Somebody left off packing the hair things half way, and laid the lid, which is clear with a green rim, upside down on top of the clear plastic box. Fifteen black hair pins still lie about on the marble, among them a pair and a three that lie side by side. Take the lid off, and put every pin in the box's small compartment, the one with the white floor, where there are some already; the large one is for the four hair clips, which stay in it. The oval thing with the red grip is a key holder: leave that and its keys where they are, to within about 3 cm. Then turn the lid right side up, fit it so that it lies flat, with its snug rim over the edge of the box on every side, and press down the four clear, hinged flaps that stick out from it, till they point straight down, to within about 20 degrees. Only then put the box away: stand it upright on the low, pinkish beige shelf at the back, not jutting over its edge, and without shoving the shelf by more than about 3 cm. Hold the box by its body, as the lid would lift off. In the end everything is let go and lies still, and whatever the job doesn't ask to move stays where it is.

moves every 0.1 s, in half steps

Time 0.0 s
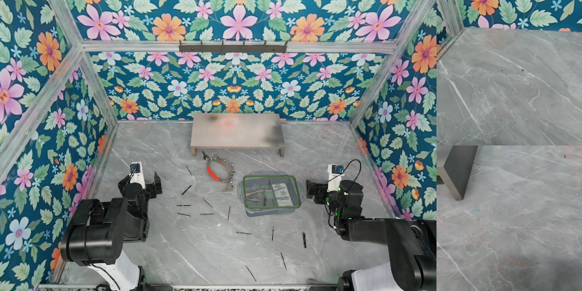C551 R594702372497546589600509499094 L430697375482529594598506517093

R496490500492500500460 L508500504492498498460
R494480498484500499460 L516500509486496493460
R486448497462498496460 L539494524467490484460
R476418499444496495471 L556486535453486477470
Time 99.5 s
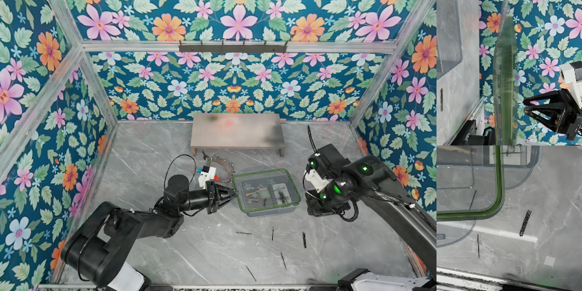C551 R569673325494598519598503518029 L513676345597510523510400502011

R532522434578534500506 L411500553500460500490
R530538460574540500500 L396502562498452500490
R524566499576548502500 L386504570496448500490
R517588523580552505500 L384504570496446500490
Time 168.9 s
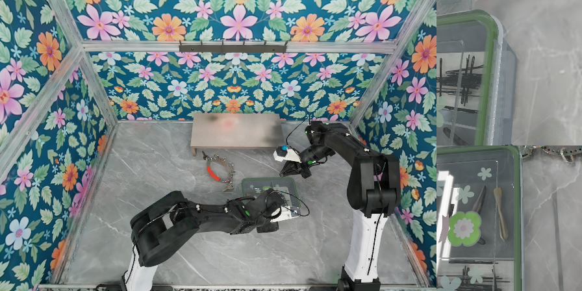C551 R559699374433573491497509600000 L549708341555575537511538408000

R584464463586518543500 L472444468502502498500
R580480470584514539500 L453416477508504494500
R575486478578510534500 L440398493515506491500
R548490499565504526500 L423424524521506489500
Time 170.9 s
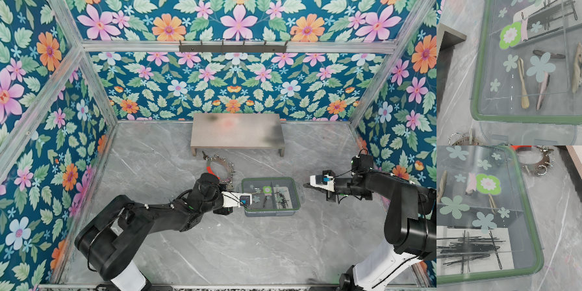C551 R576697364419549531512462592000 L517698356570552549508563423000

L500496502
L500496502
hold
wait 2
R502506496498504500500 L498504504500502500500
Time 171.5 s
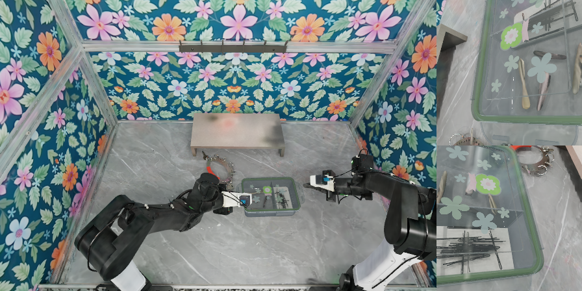C551 R576697364419549531512462592000 L517697356570552549508563423000

R502512492498508500500 L498510506500506500500
R503526486498512500500 L495524510500512500500
R507536486500516498500 L497540510500518500500
R508544496502514498500 L502552506498516502500
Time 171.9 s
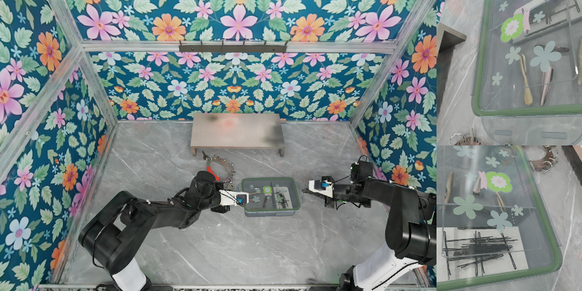C551 R575701360419549533517465592000 L516700358572552547505563423000

R510544507504510496500 L508552500500512500500
R501542516504506494500 L520542495502508498500
R491546514502504494500 L528540496502506498500
R486548507498504496500 L528532498
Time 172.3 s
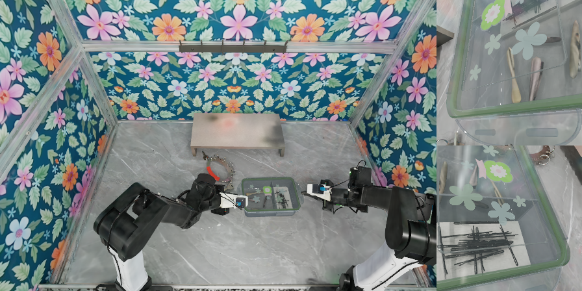C551 R574705361420548537520462590000 L517707359573551544503563422000

R482542505496502496500 L530524496
R490530507498502494500 L522510501
R498524508498502494500 L516504505
R500524504496502496500 L510502507
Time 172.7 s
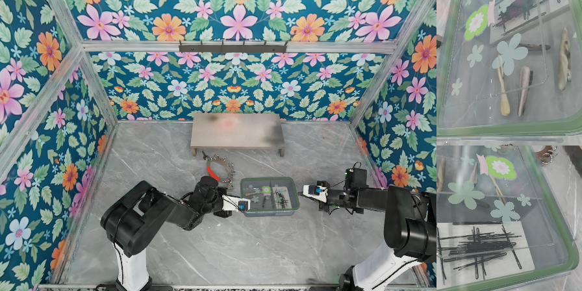C551 R573706361421548538520461590000 L519709358574551543501563423000

R500524502496502496500 L510502507
R516524493490504499540 L496504498494494498500
R533524482484508501540 L482504491490492495500
R544528460461522514540 L469508476463476480540
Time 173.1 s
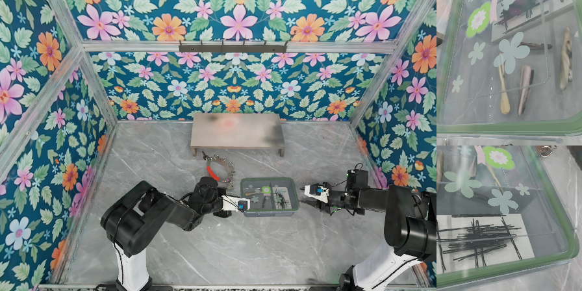C551 R575708361422549539523465591043 L518710357574552543504561421006

R547530443441532525540 L458508464438460466540
R524534435438532529540 L470502456421448453540
R496536434442528531526 L486498457415440445540
R483526451459518524511 L504502462425446450540
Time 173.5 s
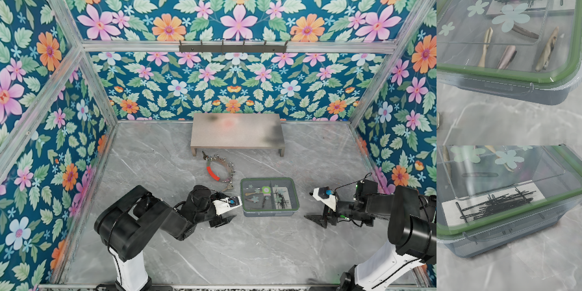C551 R580713352424551539541492591090 L513713350573554542533527409071

R487510475477510517500 L514506467438454458529
R496498496491506510500 L513500485462468472513
R496496500498502506500 L504500498477478483506
R496496500500500506500 L496506504486486493500
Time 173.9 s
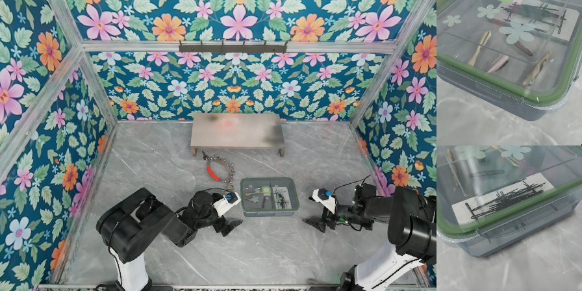C551 R579714350423551538544500590092 L515712347575550543547504412090

R496496498 L494512500492492498500
R496496498 L494514500494494502500
L494514498496496502500
L494512498
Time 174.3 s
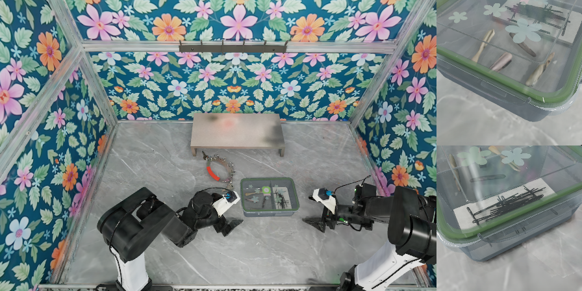C551 R579713350422550538544500590092 L515713347575551543550501413090

L496510498
L498504498
hold
hold
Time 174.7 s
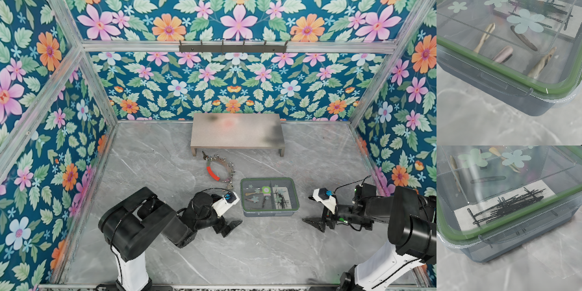C551 R579713350422549538544500590092 L514714347574552543550501413090

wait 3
R496504500 L504500502
R494504504 L506500504
R485506509 L516502509
R477506515 L521504515
R473506520500502498500 L531502520
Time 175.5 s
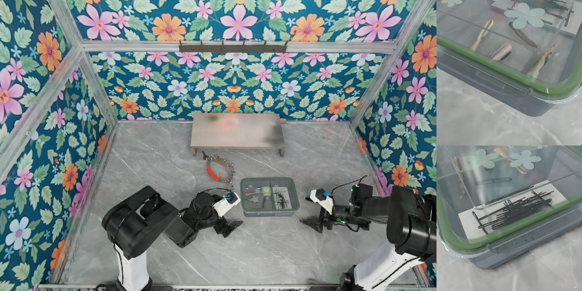C551 R576714350421549536542501591092 L515715348574553543550501413090

R475508525 L533498526
R478508529502508496500 L535498526
R478510531502508496500 L533500526
R480510535502508494500 L533502524
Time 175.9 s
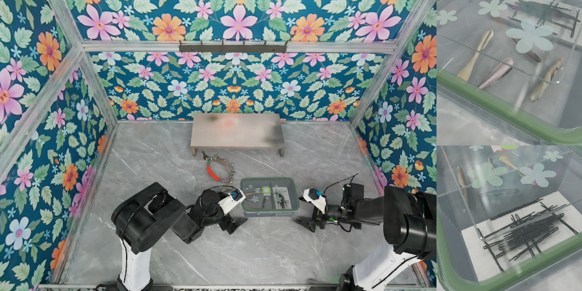C551 R570715351420548535542503591092 L520716351574552543549501413090

R482510539502508492500 L533502522
R484510535504510492500 L531502516
R486510529504510492500 L527500512
R489508523504510492500 L526502507
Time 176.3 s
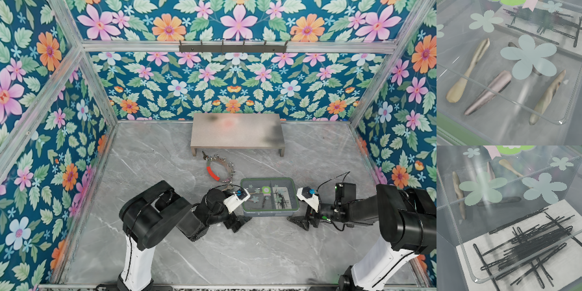C551 R566717353420548535542504591092 L524717352574552543549501413090

R491504524504508492500 L524502507
R491502522506508492500 L526502505
R489504519506508492500 L524500503
R491504516506508494500 L522498503
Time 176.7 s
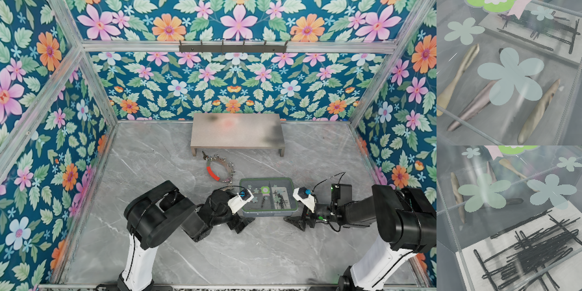C551 R563718353421549536543504590092 L526718352574552543550502413090

R493502516506506494500 L520496503
R495500514506504494500 L520494503
R495498514506504494500 L518494503
R495498514504502496500 L518494501
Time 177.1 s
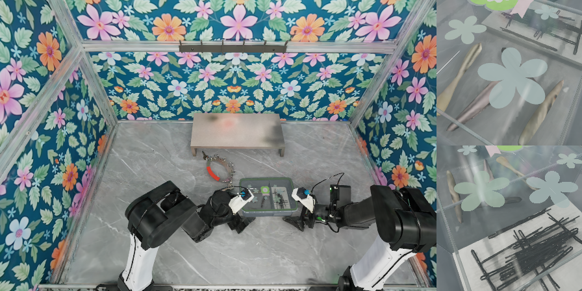C551 R563718353422550537545503589092 L526718352572553545551502414090

R495496512504502496500 L518494501500506498500
R497496512504502496495 L518494499500506498495
R495496512504502496495 L516494497500506498495
R495494510504500498495 L514492495500508496495
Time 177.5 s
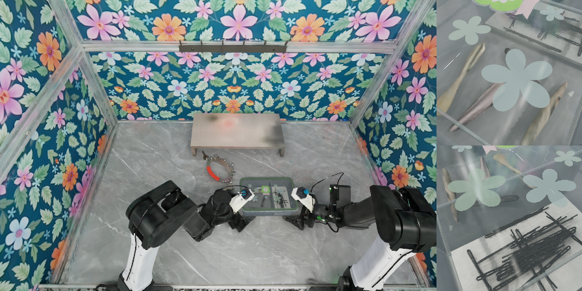C551 R564719354423551539546502589088 L527718353572553545552502415088

R494494506504498500495 L514494493498508496495
R494492504504498502495 L515492491498508496495
R492492502504496502495 L515492491500508496495
R492492500504496502495 L513494491500508496495
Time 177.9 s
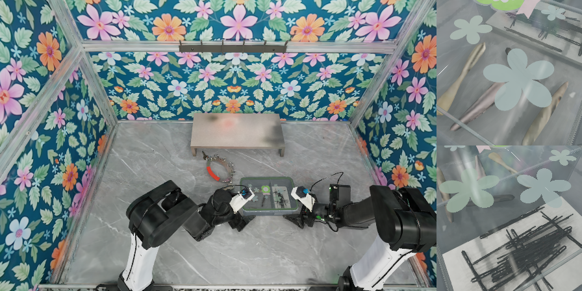C551 R564719355424552540548501588082 L527718353572553546553502415085

R492492500504496502500 L513494491500508496495
R490492497504494504500 L513492491500508496509
R490492497504494504500 L515492491500508496500
R490492497504494504500 L515492491500508496500
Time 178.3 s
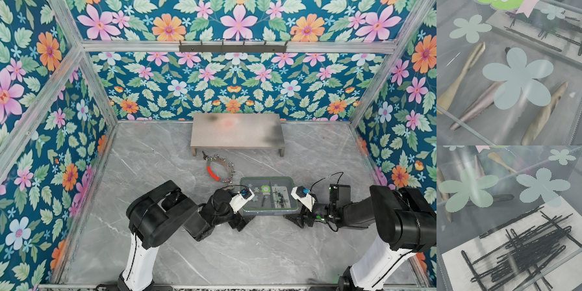C551 R564719355425552541548501588081 L527718353572553546553502415085

R490492497504494504500 L513492491500508496500
R490492497504494504500 L513492491500508496500
R490492497504494504500 L513492491500508496500
R490492497504494504500 L513492491500508496500
R490492497504494504500 L513492491500508496500
R490492497504494504500 L515492491500508496500
R490492497504494504500 L513492491500508496500
R490492497504494504500 L513492491500508496500
R490488497504494504500 L513488491500508496500
R490484497504494504500 L513484491500508496500
R490472497504494504500 L515474491500508496500
R492460498504494504500 L515462491500508496500
R490442501504494504500 L512442495500508496500
R488428507504494504500 L510424497500508496500
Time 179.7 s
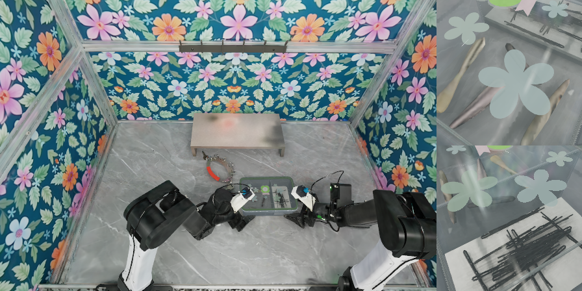C551 R564716354425553540548502588080 L526718353570556544552501415085

R485420521506494504500 L509406511504508492500
R484418531506496506500 L511396523507508490500
R480422543504496506500 L506398536507510488500
R477428549504496504500 L504402542507512490500
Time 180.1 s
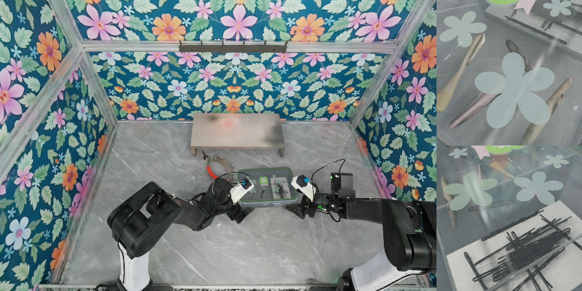C551 R562706360424552540547501588080 L525709358569557545554500416085

R473432561 L499406554509514490500
R470438568 L496408562511514491500
R475456549 L504420542511514489500
R475468551498500504500 L504424542511516489500
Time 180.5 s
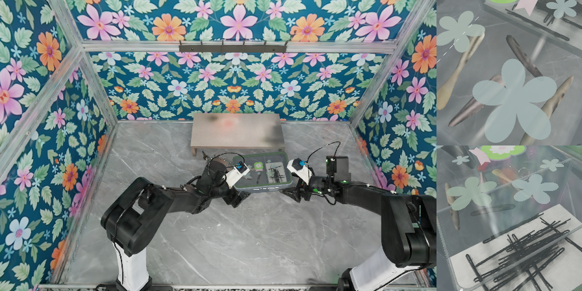C551 R558698370424551541547498588080 L522703368568558544555499417085

R475472555 L501426548511516489500
R477472551 L505428544513516489500
R475464561 L505428552513516489500
R472462563 L503442552508518492500
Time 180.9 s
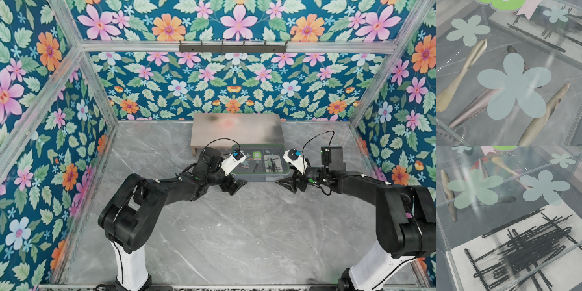C551 R556696378425552541548501587080 L519696377570556545555500416085

R473466553 L504454540506518492500
R471464558504496504500 L502456544506518492500
R467464560 L499456548506518492500
R471466554504496504500 L504460540506516492500
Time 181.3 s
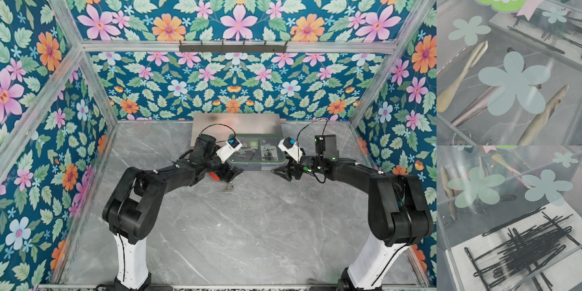C551 R553693388425552541549502587080 L516693388570555545554500416085

R467464560506496504500 L500460544506516492500
R464466562504496504500 L497464548506516494500
R467468556506496502500 L502466540506516494500
R462470562506496502500 L498470544506516494500
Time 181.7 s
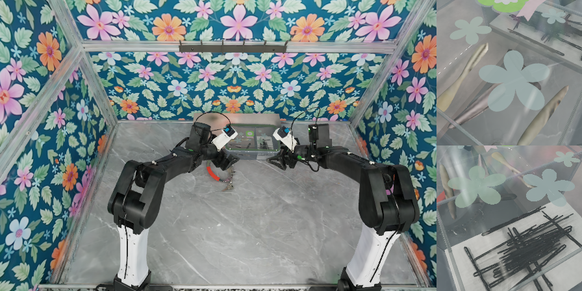C551 R550691397426553542550502587080 L513690398571555545553500415085

R460474564504496504500 L495474548504516494500
R465474558506494504500 L502476540504516494500
R461476560508494504500 L498480542504516494500
R458478564506494502500 L496484544502516494500
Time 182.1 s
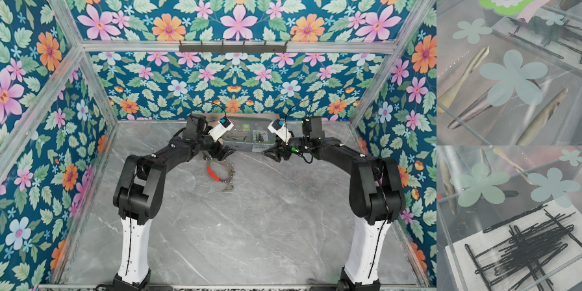C551 R546692407426553541551503586080 L509689408571554545553501415085

R463472558508494504500 L500484534502516494500
R458474564510494505500 L498488540502516494500
R458476564508494504500 L498492540500516496500
R463472556510494503500 L502490532500514494500
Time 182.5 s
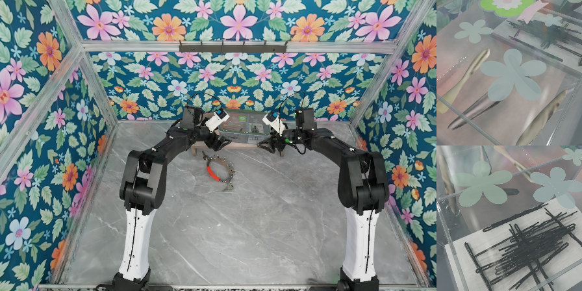C551 R543693418426553542551504586080 L506689419572553545552502415085

R461474552510494503500 L503494526500514494500
R461476544508494502500 L505498518498514496500
R465472546510494505500 L509494521500514496500
R466478540510494505500 L509498513498514496500
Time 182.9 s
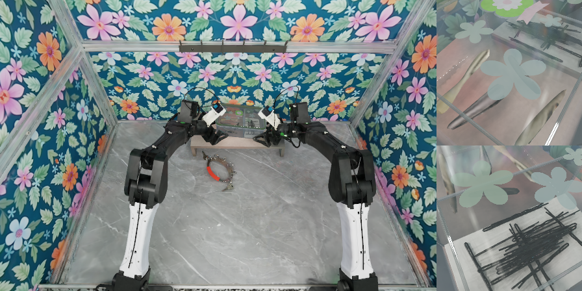C551 R540694425426553542551504586080 L503690426571553545553502415085

R466480530510494505500 L512502505498516496500
R466478528510494503500 L512502503498516494500
R469474522512492503500 L514498495498514494500
R471474518512492503500 L517500491498514494500
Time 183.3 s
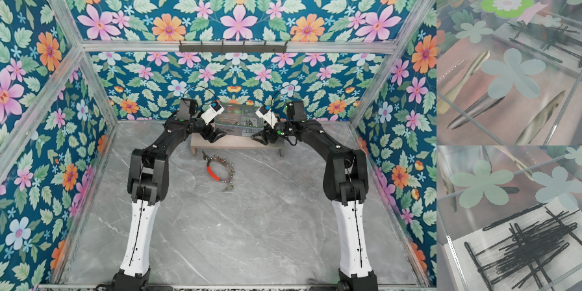C551 R539696428427554541552505586080 L502692430571554545552501415085

R473476517514492505500 L521500487500514494500
R475476517514494505500 L523502489500514494500
R473476517514492505500 L523502489500514494500
R473472517516492505500 L525500487502514494500
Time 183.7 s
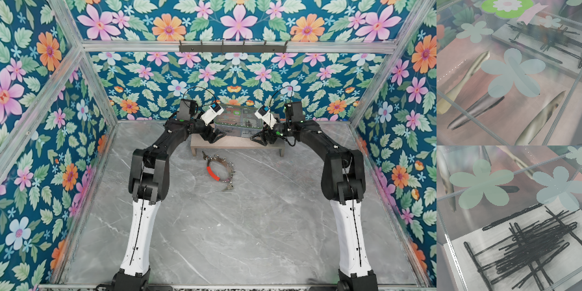C551 R538699429427555540552506585080 L502694431571554544552501415085

R473470515518492505500 L525498485502514494500
R475466511518492505500 L525494483502514494500
R475464511518492505500 L527494483502514494500
R473464511518492505500 L527494483502514494500
R473464511518492505500 L529494484502514494500
R473464511518492505500 L529494484502514494500
R473464511518492505500 L529494484502514494500
R475464511518492505500 L529492484502514494500
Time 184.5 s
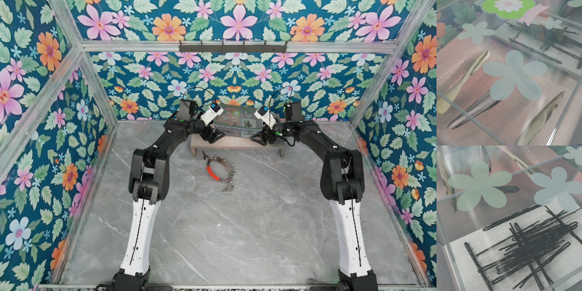C551 R538699429427555540552506585080 L501695431571555544553500415085

R475466511518492505500 L529492484502514494500
R477468509514494505500 L531492482502516494500
R480470507514494505500 L533492480502516494500
R482472505512494505500 L533492480502516494500
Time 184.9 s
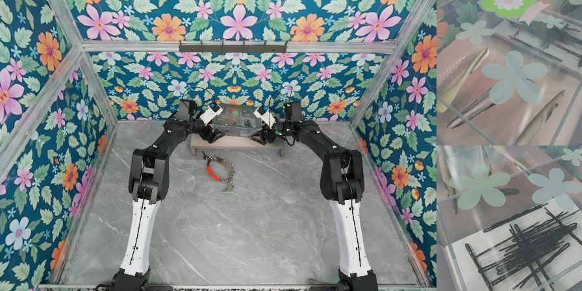C551 R537698430427554541551504586080 L501695432571554545553501415085

R482474503512494505500 L533492480502516494500
R482476503510494503500 L535492478502516494500
R482476503510494503500 L535492478502516494500
R482476501510494503500 L535492480502516494500
R482476501510494503500 L535492478502516494500
R482480501510494503500 L535496480502516494500
R482484503510492503500 L535500480502516494500
R484494505510492503500 L535512480502514494500
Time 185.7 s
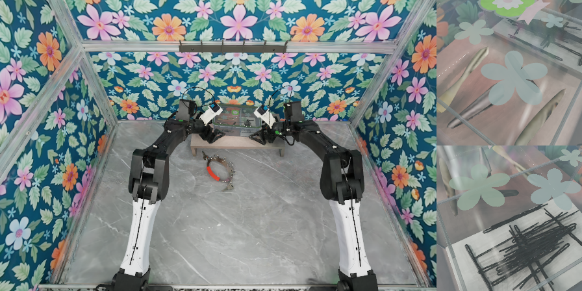C551 R537698431427553542551504586080 L501695432571554545553501415085

R484504507510490505500 L535520480502512494500
R484510507510490505500 L535530480502512494500
R486512507508490504500 L535532480500512494500
R486504505508490504500 L537526480500512494500
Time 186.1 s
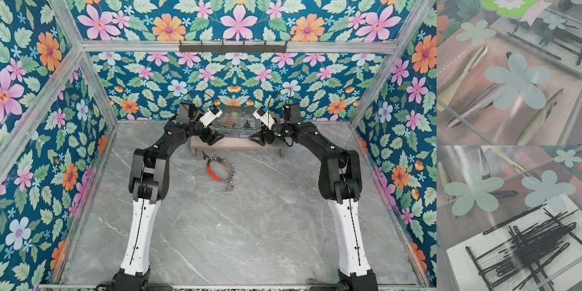C551 R537701432426553542551503586080 L500698432571554546553502415085

R488506499506490502500 L537524478498512494500
R490512495506490502500 L537524476498512494500
R490516493504490504500 L538524474498514494500
R490520493502490504500 L538524474498514494500
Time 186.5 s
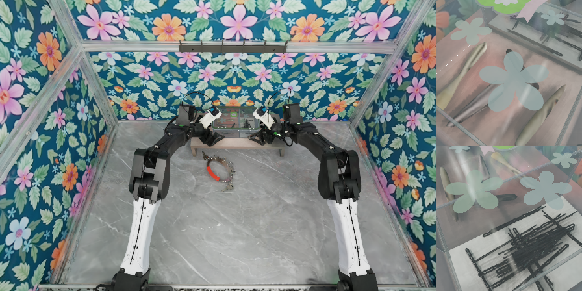C551 R537701433426552543551500586080 L500700433571553547554502416085

R490522491502490504500 L538526472498514496500
R493526490500492504500 L538530470496514496500
R493526488498492504500 L538530470494514496500
R493524486496492504500 L538530468492514496500
